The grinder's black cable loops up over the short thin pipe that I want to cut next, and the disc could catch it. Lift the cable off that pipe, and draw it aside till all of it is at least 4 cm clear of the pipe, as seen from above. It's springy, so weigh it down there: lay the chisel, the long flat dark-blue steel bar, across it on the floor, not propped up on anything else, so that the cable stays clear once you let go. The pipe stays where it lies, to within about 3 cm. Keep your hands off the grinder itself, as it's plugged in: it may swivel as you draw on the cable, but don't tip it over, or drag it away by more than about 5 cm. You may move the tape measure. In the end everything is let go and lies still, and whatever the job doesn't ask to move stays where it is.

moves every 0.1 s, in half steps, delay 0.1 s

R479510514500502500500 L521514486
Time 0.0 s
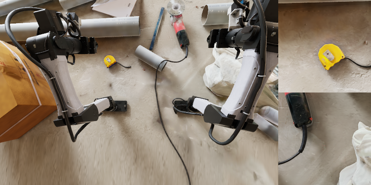C581 R572635323500588548600500501092 L427636322503589546600499496092

R460518527500504500500 L545526469502498500500
R462518527500506500500 L543522469
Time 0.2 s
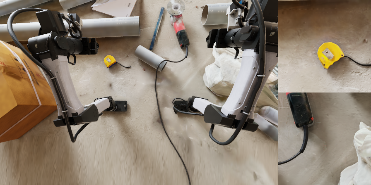C581 R570636324499588547600500503092 L429639321503590544600499495092

R463522531498512500500 L543514465508494501500
R457524537500516500500 L547520466510492501500
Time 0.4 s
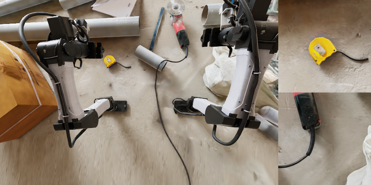C581 R566637326498588547600500504092 L433641318504590544600498494092

R446530544500516500500 L555532458508492499500
R465524531500516500500 L537520469506488498500
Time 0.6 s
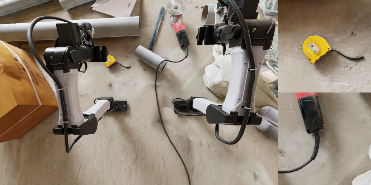C581 R561639329499588547600500503092 L439644315505589545600499492092

R467522532500518500463 L535520469506486498500
R459522537500518500463 L543526469506486500500
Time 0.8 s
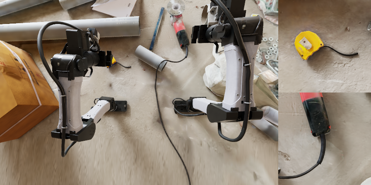C581 R557642332500589546600500501083 L443646312505589546600499492092

R444528544500516500482 L551534460506486500500
R463522535502516500500 L530520474508484499500
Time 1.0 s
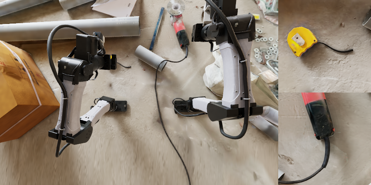C581 R553644334501589545600500499056 L448649308505589546600500491092

R463518535504516498500 L528520476510482499460
R459518537504516498500 L538524473510482499460
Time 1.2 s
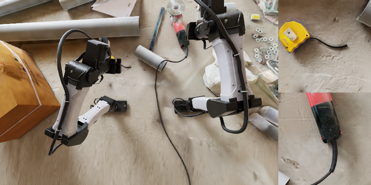C581 R549646337502589545600500497056 L451651305504588547600500492082

R444526544502514498500 L551532464508484499472
R461516537502514500500 L530520478510480497490
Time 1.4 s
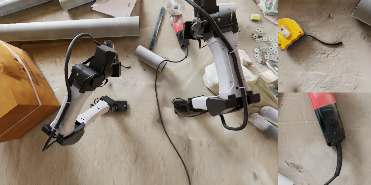C581 R545649340503590544600499495056 L456654302504588547600501490050

R461506539506516500500 L528520480510478497495
R454498547512516501500 L536522475512480497500
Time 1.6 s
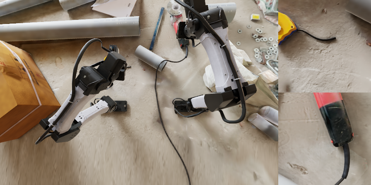C581 R542653341504591541600498493056 L460656299503588548600501492043

R440502553512514501500 L551530468510484497500
R457500543510512501500 L532524480508482497500
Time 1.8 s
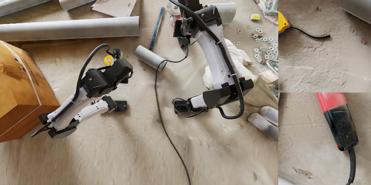C581 R537654344505591542600498491056 L465658296503587549600501491043

R456500545510514501500 L532526480508480497500
R452498548510514501500 L540526475510482497500
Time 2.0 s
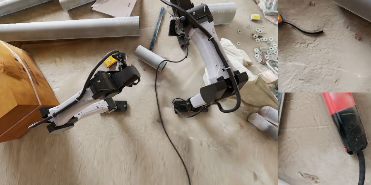C581 R534657347506591541599498490056 L468661293502587550600501493043

R438504555510514503500 L553534468510484497500
R453504542510512503500 L534526479508484497500
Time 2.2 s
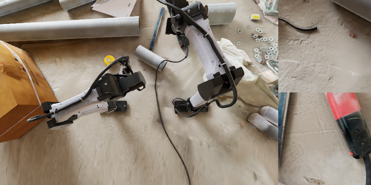C581 R530658350507591541599498488056 L473663290502586551600502493043

R457506543510514501500 L536524481508484495500
R452506546512514501500 L546526475510486495500
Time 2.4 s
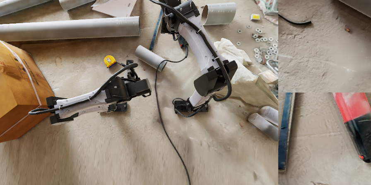C581 R526660352508591540599497486056 L476666287500586551600502495043

R442514554510514501500 L559536466510488497500
R455514543508512501500 L542526477508488495500
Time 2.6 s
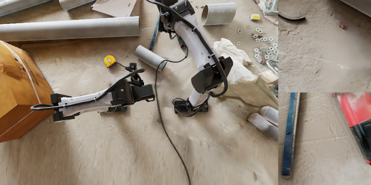C581 R522662356509591541599497484056 L481669284500585552600503495043

R461518541510512501500 L542524479509486493500
R460520545510512501500 L550526474511488493500
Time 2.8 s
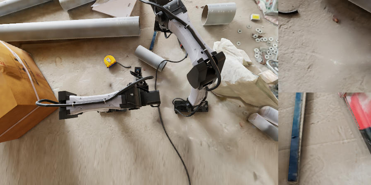C581 R519666358510591540598497482056 L484671282498585553600504497043

R450528552510512501500 L565534467511490493500
R461522541510510501500 L552518478509492491500
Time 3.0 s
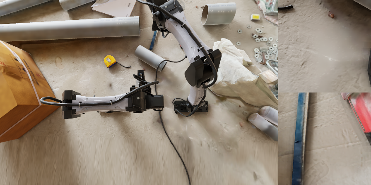C581 R516668361511591540598497480056 L488675279497584554600505498043

R465526537510510501500 L554510478509490489500
R469522538512510503500 L560506477507492487500
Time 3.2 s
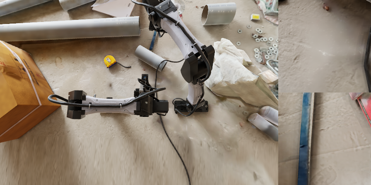C581 R513673363512591539598496479056 L491678276495584555600506499043

R469526540510510501500 L564512473507494489500
R471528534508510501500 L554510478507494489500
